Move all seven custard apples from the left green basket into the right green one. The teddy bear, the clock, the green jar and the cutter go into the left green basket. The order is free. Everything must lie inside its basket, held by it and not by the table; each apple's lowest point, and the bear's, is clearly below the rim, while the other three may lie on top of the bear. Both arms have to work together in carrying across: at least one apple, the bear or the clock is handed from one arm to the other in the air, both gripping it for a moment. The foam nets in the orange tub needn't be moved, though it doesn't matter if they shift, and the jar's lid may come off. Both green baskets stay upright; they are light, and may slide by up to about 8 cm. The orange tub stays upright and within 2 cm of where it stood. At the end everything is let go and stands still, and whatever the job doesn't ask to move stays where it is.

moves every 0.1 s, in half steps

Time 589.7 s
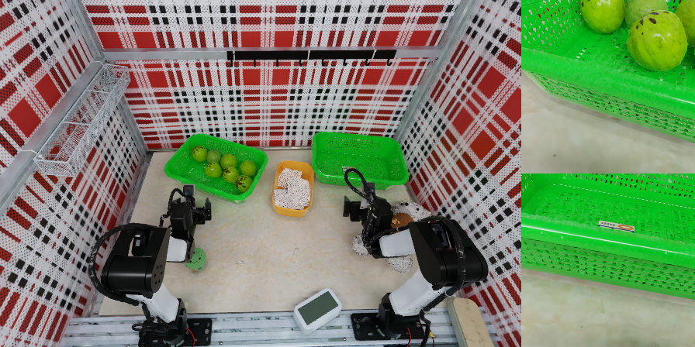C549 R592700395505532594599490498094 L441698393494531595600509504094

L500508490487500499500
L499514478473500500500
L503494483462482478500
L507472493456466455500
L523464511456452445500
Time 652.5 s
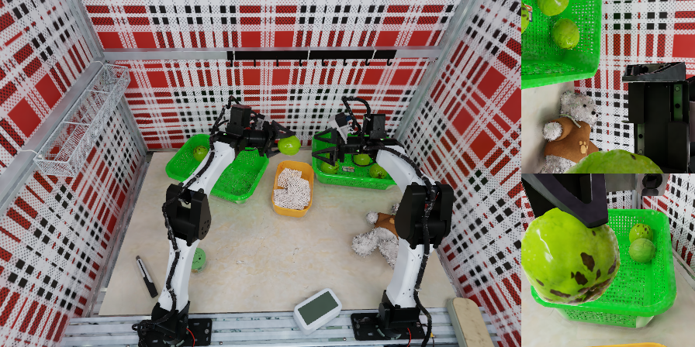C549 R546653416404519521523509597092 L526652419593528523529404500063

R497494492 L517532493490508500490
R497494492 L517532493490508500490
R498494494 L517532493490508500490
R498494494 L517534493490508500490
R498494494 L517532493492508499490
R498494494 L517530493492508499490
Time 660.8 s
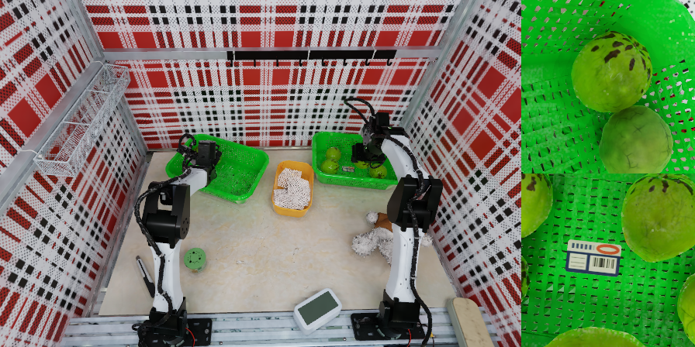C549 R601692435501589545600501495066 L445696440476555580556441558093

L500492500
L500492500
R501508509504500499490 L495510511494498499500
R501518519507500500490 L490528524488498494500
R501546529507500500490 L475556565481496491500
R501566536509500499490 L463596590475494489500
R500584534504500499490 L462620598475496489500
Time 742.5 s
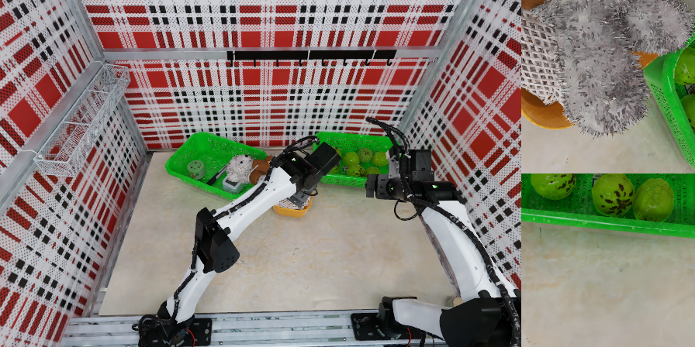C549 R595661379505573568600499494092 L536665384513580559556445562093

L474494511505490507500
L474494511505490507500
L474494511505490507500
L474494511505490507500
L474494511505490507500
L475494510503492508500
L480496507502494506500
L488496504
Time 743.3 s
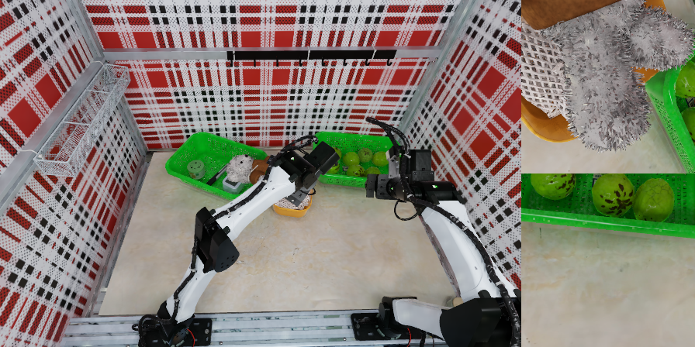C549 R595661379505573568600499494092 L533665385508579560555446563093

L496498501
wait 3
L507506517502500496500
L514516534505502494500
L519548560505502494500
L520584579504502495500
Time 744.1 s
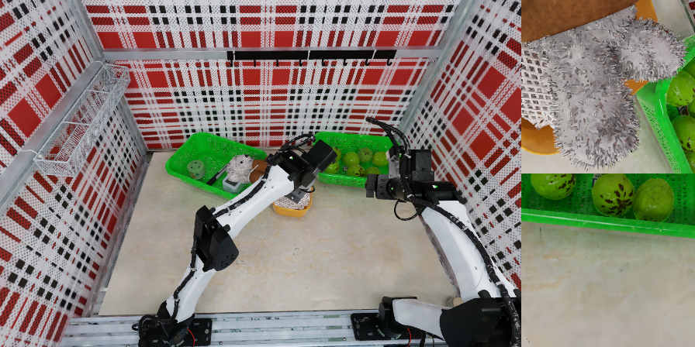C549 R595661379505573568600499494092 L533667391508577563553443563093

L517602576500504500500
L516602564496506501500
L520570542497506500500
L520544528498508497500
L517530517499508496500
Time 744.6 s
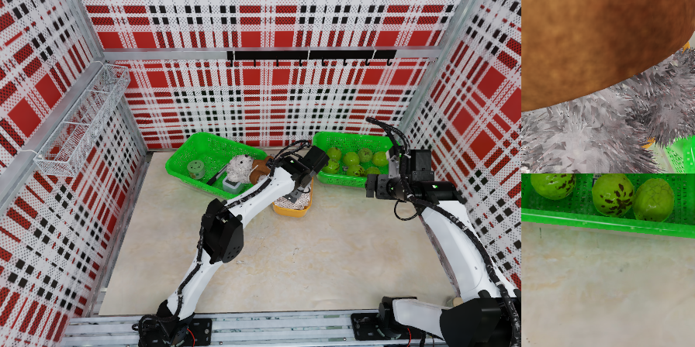C549 R595661379505573568600499494092 L533683401505579562553446565093

L514528517498506497500
L511526512498506497460
L512522506496506498460
L512514504498506497460
L514508502499506498460
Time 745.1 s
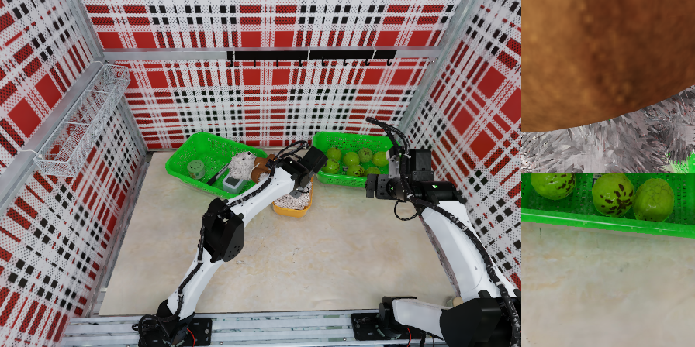C549 R595661379505573568600499494092 L533685402505579561553446565050

L514506502499506498460
L514506502500506497460
L514504502500506497460
L514504502500506497490
L506498498497506500490
L500492493494506502490
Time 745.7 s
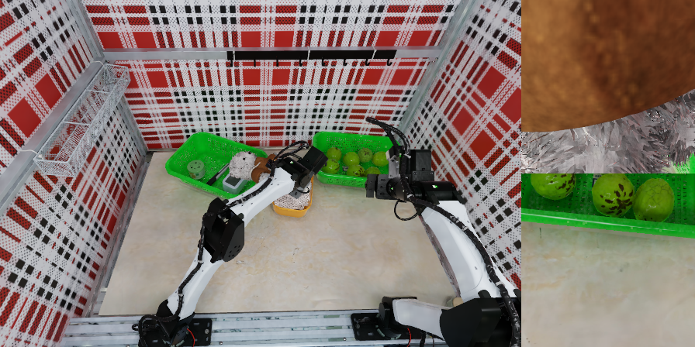C549 R595661379505573568600499494092 L533686402505579561554447566049

L494472492495506503490
L490452493497506502490
L494440502502506499490
L497436510505504494490
L501458509505504497490
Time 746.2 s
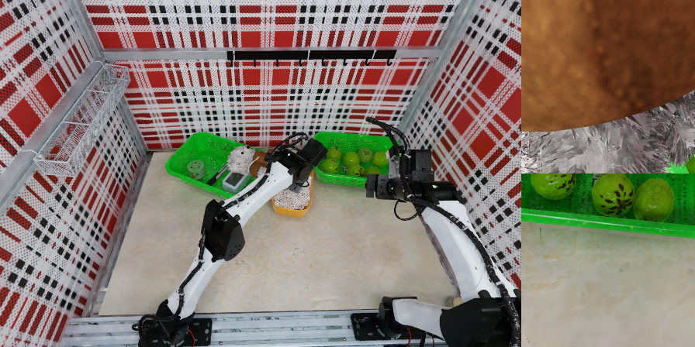C549 R595661379505573568600499494092 L531677402506579561553446565049

L503484505
L504500502500506503490
L504502502500506503490
L507496503500506500490
L508488504503506498490
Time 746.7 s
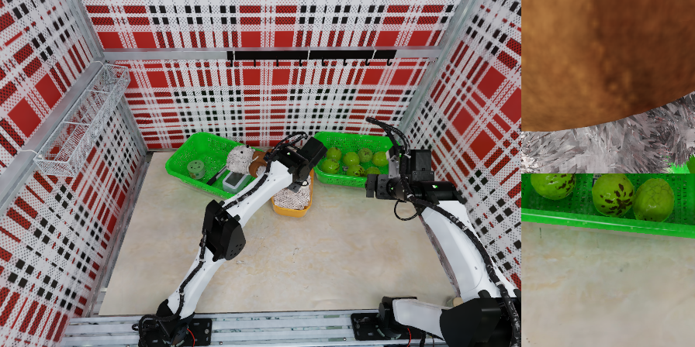C549 R595661379505573568600499494092 L531677401505580559554448566049

L509486506503506498490
L507488507503506498490
L507486507503506498490
L507488507503506498490
L507488507503504498490
L507488507503504498490
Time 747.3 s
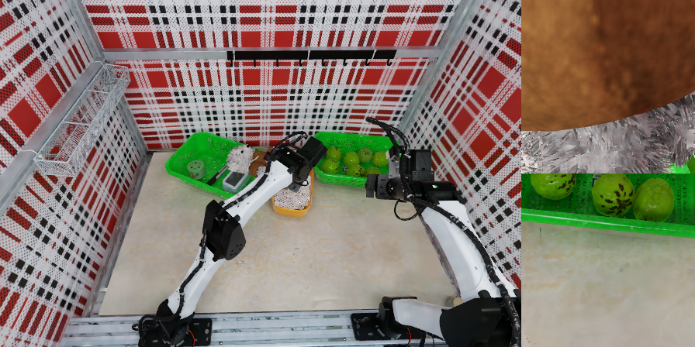C549 R595661379505573568600499494092 L531677401505580559554448566049

L507488507503504498490
L506488505503504498490
L506488505503504498490
L506488505505504497490
L506488505505504497490
L506488505503504498490
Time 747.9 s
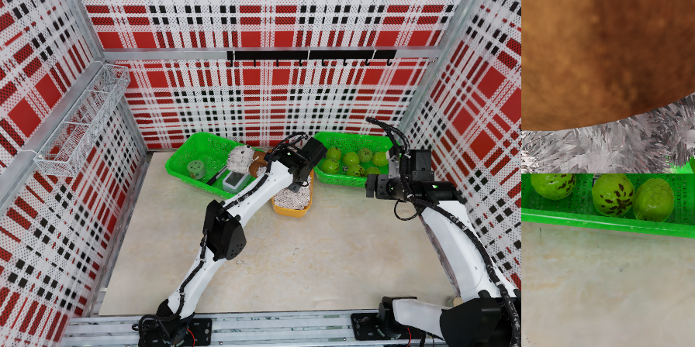C549 R595661379505573568600499494092 L531678401505581559554448567049

L507480507505504497490
L507478507507504495490
L507482507505504497490
L507486507505504497490
L507486507505504497490
L507486507505504497490
L507486507505504497490
L500482507501514494490
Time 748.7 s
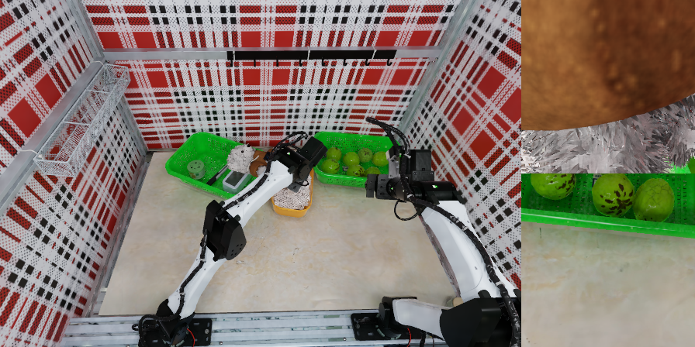C549 R595661379505573568600499494092 L531677402506581559554448566049

L493480507496522491490
L457468509489530488490
L425440509486534483490
L403412515491536477490
L388408518491538474490
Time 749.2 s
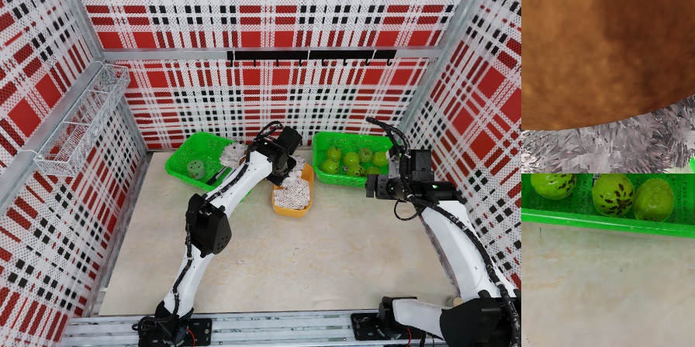C549 R595661379505573568600499494092 L517676406517586548560452564049

L388428518494540475490
L401442516496542473490
L409454513499544471490
L413454515504546468490
L410454518510544466490
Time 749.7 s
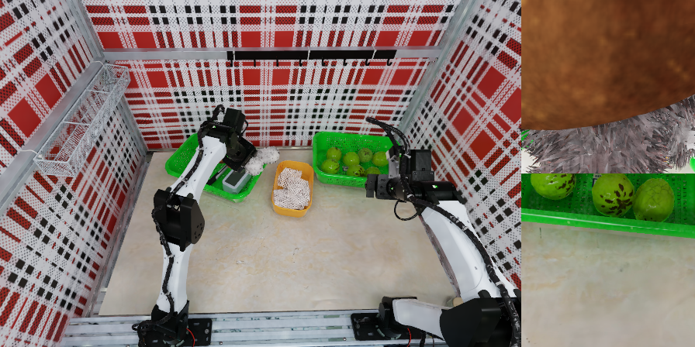C549 R595661379505573568600499494092 L489672414535585539562448559049

L407452522516540464490
L414470532520532469490
L426492541523524474490
L467528536520520480490
L502558530518518484490
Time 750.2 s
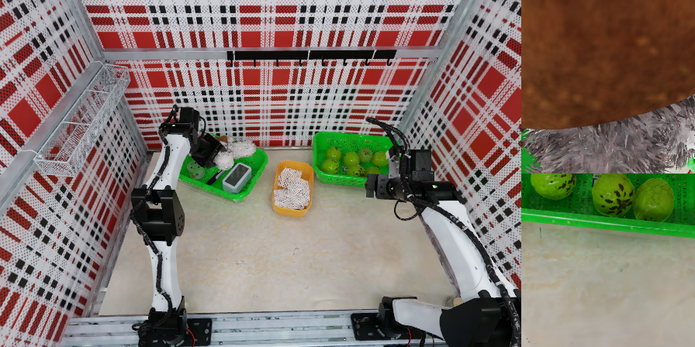C549 R595661379505573568600499494092 L467675421547579540559438552049

L526566519513516488490
L536554513515514490490
L533534506510510490490
L531528495503508490490
L528506495503508490529
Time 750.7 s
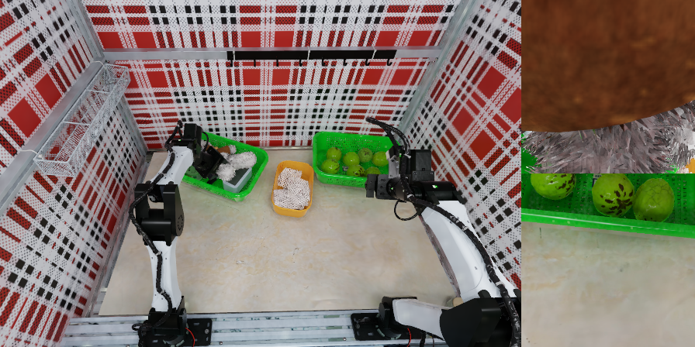C549 R595661379505573568600499494092 L467690422549578539560437549049

L528496495502506489529
L527492493500506490525
L527488496502506489500
L525488494502506489500
L525488494502506489500
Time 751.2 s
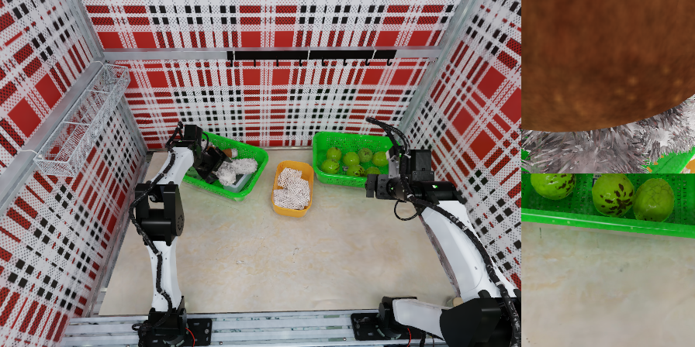C549 R595661379505573568600499494092 L467690422549578539560437549076

L514474478499508491500
L502460462497510492500
L477426450507514507510
L455390444522518521510
L444372439540522543510
L445378433550526560505
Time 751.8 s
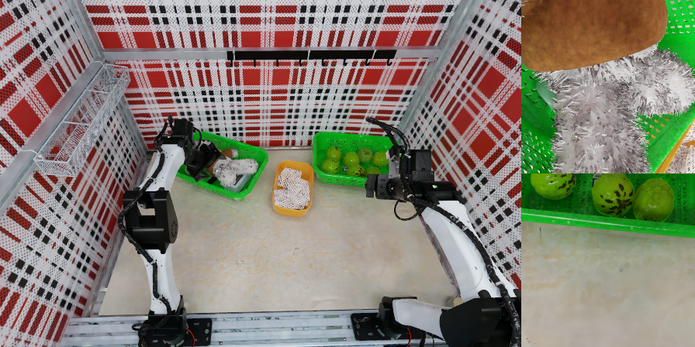C549 R595661379505573568600499494092 L460678414542579544571441538088

L458408424550526570506
L462432426548526574500
L469450426547524577500
L473452428548524578500
L476458421546522575500
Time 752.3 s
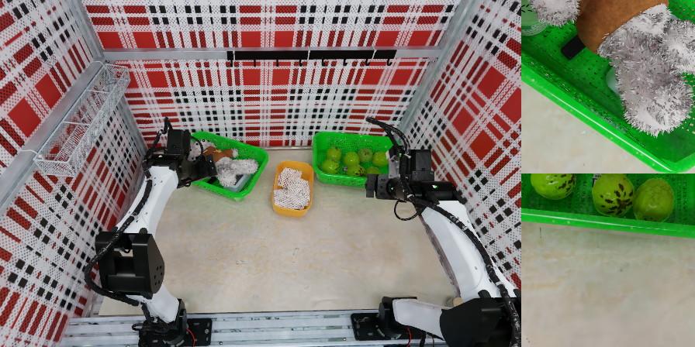C549 R595661379505573568600499494092 L453668396513578561595473514092

L478460420545520571500
L490474434536516550500
L502484447526514533500
L507486478517510517500
L508490497511506509500
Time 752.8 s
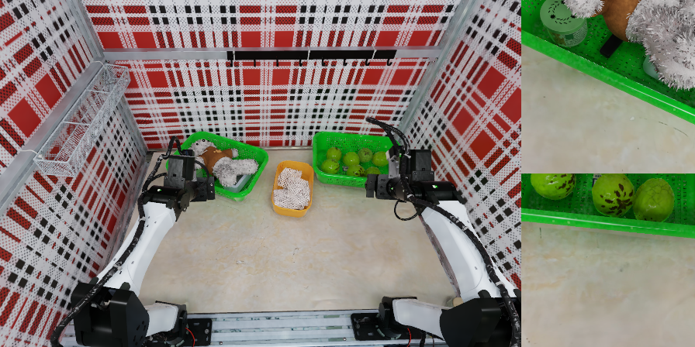C549 R595661379505573568600499494092 L451666382499570571600499503092

L508488504510504503500
L511490505507504500500
L512492504506504498500
L514494502506504498500
L514494502506506498500
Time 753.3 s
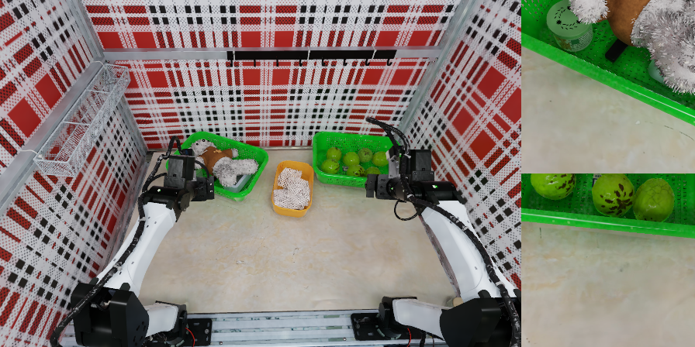C549 R595661379505573568600499494092 L450666383497569572600501503092

L514494502505506497500
L513494501505506497500
L514492500505504497500
L514492500505504497500
L513492501505504497500
L514492500505504497500
L514492500505504497500
L513494501505504497500
L514494502505504497500
L513492501505504497500
L513492501505504497500
L513494501505504497500
L514492500505504497500
L514492502505504497500
L513494501505504497500
L513492501505504497500
L516494501505504497500
L516494501505504497500
L513494501505504497500
L513492501505504497500
L513492501505504497500
L513492501505504497500
L513492501505504497500
L513492501505504497500
L513494501505504497500
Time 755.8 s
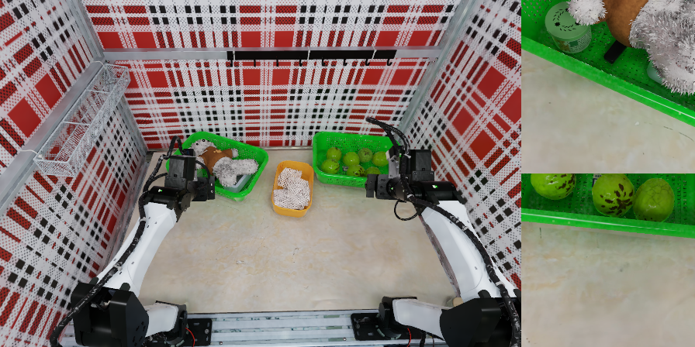C549 R595661379505573568600499494092 L451665383497568573600501502092

L510494500504504495500
L507496500
L506496501
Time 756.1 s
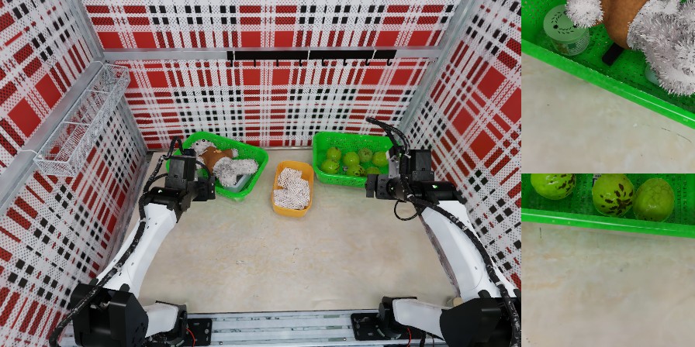C549 R595661379505573568600499494092 L451665383498568573600501502092

done
